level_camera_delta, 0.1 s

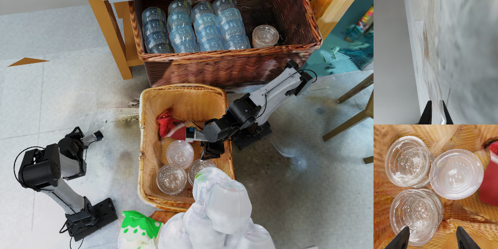R 64 871 250, -45 85 -27, 1 31 95, 60. L -515 1039 403, -27 38 89, 10 93 -36, 11. Camera 1079, 0 92 38, 100 0 0

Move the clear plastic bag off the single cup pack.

R497508484494493503501 L502507498497500498489
